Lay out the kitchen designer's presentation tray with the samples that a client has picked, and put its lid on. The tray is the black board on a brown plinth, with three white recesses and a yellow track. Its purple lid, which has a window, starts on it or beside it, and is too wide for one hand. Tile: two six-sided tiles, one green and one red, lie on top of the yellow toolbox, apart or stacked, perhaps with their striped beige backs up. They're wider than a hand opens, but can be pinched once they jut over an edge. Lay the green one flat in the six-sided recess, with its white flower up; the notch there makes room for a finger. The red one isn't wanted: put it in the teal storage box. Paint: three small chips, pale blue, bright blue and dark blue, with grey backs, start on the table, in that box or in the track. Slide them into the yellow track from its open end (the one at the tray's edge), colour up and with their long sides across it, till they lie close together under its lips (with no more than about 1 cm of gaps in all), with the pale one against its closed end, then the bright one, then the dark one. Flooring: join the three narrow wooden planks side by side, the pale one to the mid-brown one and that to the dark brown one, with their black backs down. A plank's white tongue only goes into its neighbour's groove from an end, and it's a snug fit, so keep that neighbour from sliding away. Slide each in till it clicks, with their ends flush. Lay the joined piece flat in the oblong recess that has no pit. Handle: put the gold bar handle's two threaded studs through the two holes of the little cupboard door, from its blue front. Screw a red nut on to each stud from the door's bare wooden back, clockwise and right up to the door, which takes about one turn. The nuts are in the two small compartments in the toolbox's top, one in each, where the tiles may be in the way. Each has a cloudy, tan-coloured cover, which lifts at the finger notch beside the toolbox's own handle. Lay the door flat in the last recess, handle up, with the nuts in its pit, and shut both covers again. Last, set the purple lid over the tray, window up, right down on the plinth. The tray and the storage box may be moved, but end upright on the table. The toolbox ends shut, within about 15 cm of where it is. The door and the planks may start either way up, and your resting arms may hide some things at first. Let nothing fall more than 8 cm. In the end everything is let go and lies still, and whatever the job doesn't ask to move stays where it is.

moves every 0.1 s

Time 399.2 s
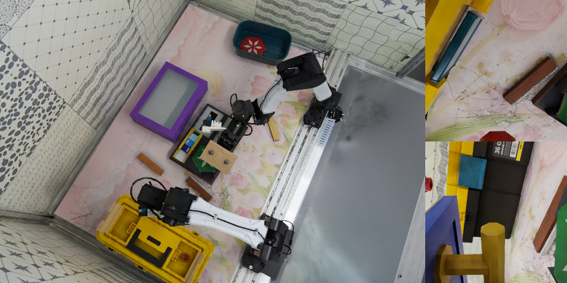C572 R500768322447511416488597520010 L472744277494599510487490599022

L533494562516461498500
L533494563517460498500
L531494562517460498500
L530495562517459497500
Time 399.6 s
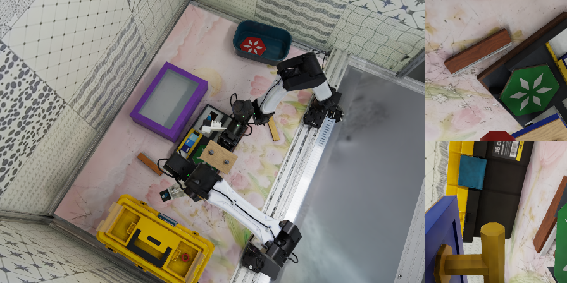C572 R500768322447511416488597520010 L485744298493598520459479589022

L528494562518459497500
L525495559517460497500
L522496554515461497500
L509503538509469498500
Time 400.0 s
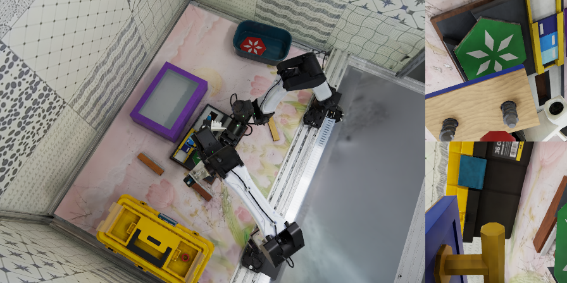C572 R500768322447511416488597520010 L497745318490595529435471570022

L499512524503477497500
L492513510499484498500
L492508503499490500500
L494500500500493501500
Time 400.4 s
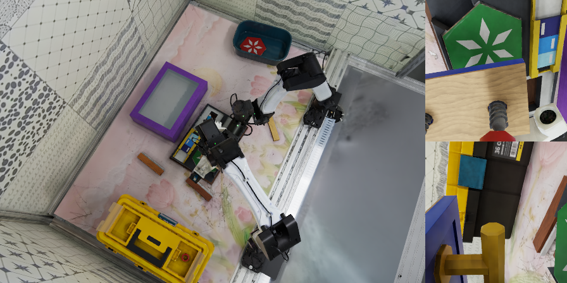C572 R500768322447511416488597520010 L496749322489595528425474560022

L496497498501495502500
L496497498501497502500
L497497498501497502500
L497497498
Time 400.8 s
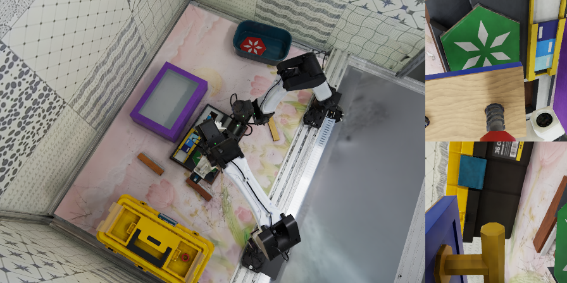C572 R500768322447511416488597520010 L496749322487595527423473558022

L498497498
L499497499
L500497499
hold
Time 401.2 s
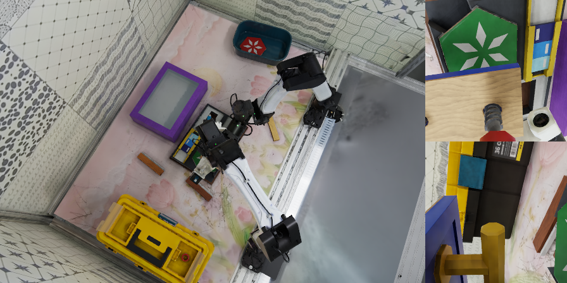C572 R500768322447511416488597520010 L495748322486595528423472557022

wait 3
L501502501499501499500
L501504501
L501506502498501498500
L501508503497501498500
L501511503496501498500
L500514503496501497500
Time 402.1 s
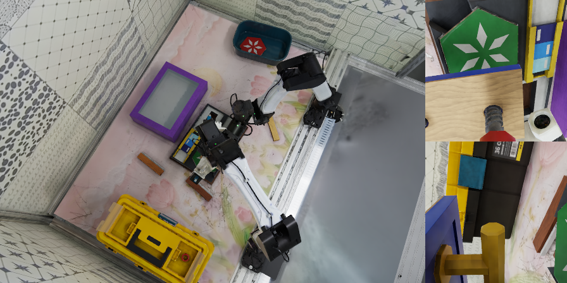C572 R500768322447511416488597520010 L495749322487595527423473557022

L500512503496501497500
L501512503496501497500
L501513503496501497500
L501511502496501498500
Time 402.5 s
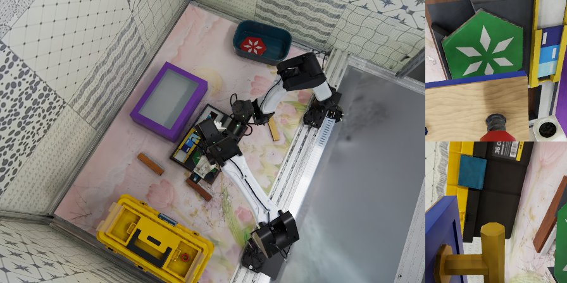C572 R500768322447511416488597520010 L495751322488596525422475558022

L501509502497501498500
L501507502498501498500
L501507502498501498500
L501507501498501498500
L501507501498501498500
L501506501498501498500
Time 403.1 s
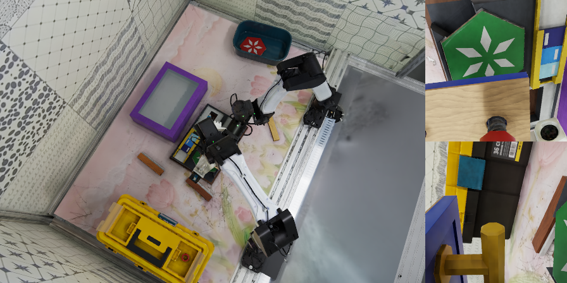C572 R500768322447512416489597520010 L495753323489596524422476558022

L501505500
L501503500
R500497499
R500496500
R500496500
R500496499 L501500501497522505500
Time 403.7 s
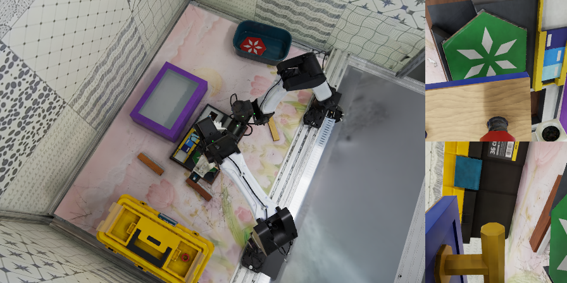C572 R500769322447512416490597521010 L495753323489597523422477559022

R500496499 L500500501495544511500
R500496500 L500499501493561516500
R500496499 L500499500492570518500
R500497500 L500500499491574520500
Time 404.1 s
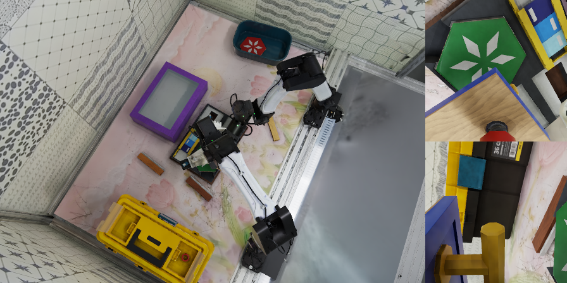C572 R500768322447511416489597520010 L495754323490597523469475592022

L499500499491577521500
L499500499491578521500
L499501499490579522500
L500502499490579522500
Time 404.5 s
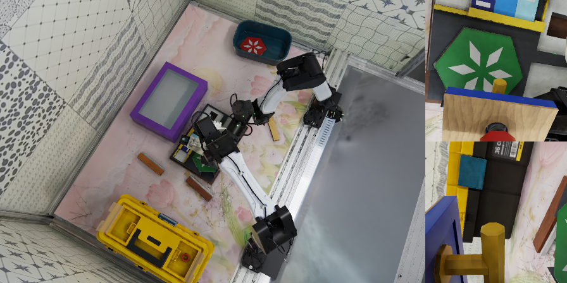C572 R500768322447511416488597520010 L494754323489597524544483588022

L499502498490579522500
L499503499490579522500
L499505499490579521500
L499504499491579521500
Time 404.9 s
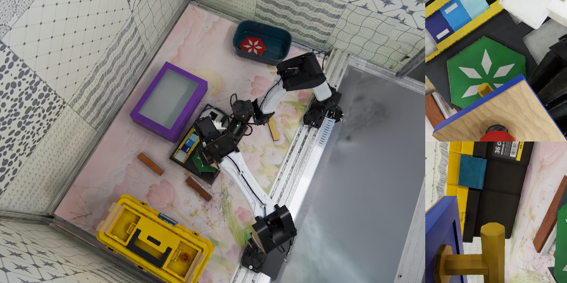C572 R500768322447511416488597520010 L494754324489597524594502533022

L499504499491579521500
L500504499491579522500
L500504499491579522500
L499503499491578522500
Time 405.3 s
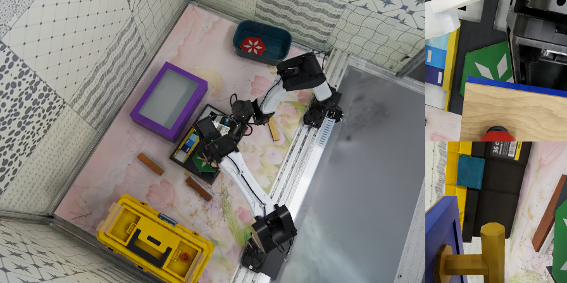C572 R500768322447511416489597520010 L494755324489596524592519467022

L499502498491578522500
L499502498490579522500
L499501498490579522500
L500501498493557516500
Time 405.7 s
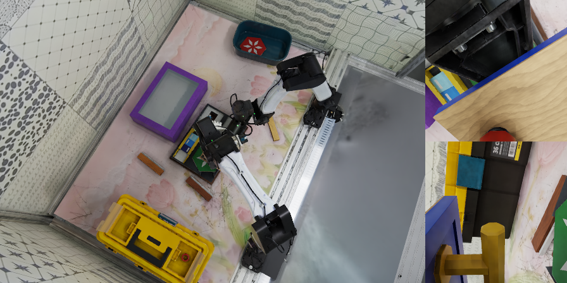C572 R500768322447511416489597520010 L494755325490596525532527409022

L500503498495535510500
L499504499497517505500
L499505499498508503500
L500500500500500500500
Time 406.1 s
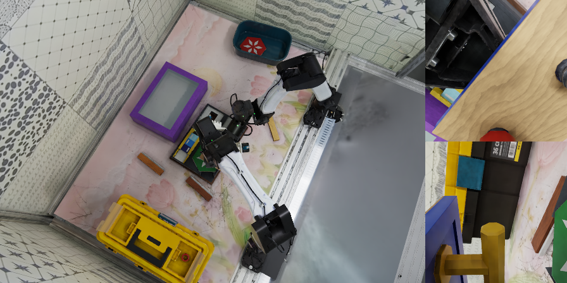C572 R500768322447512416489597520010 L494755325490596525510526404022

L500500500500500500500
hold
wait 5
L500500500500500500508
hold
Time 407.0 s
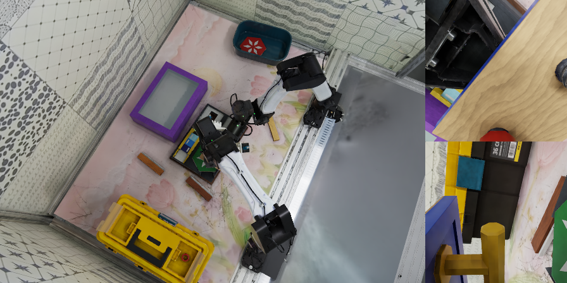C572 R500768322447512416489597520010 L494755325490596525510526404022

hold
hold
hold
L500500500500500500516
L500500500500500500516
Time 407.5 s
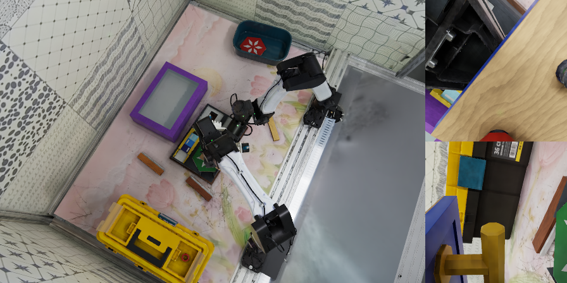C572 R500768322447511416488597520010 L494755325490596524510525404028

L500500500500500500510
R500504500 L500497500
R499505501 L500497500
R499505501 L500497500
R499505501 L500497500504476494500
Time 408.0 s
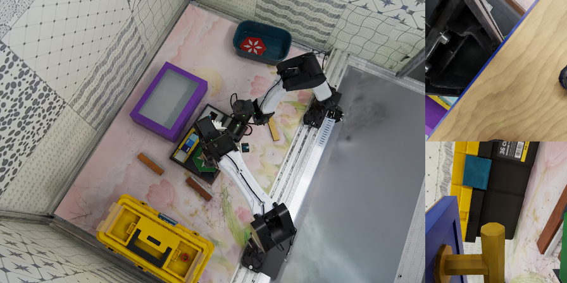C572 R500767322447509415486597519010 L494756325490597524512525404037

R500505500 L500497500507451488500
R499504500 L500497500509431483500
R499503501 L500497500510421480500
R499502501 L500497500510416479500
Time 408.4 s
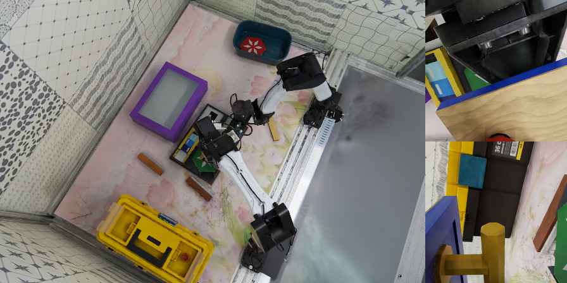C572 R500768322448511416488597520010 L494756325490597524559525423037

L500496500511414478500
L500496500511413478500
L499496500511412478500
L499496500511412478500
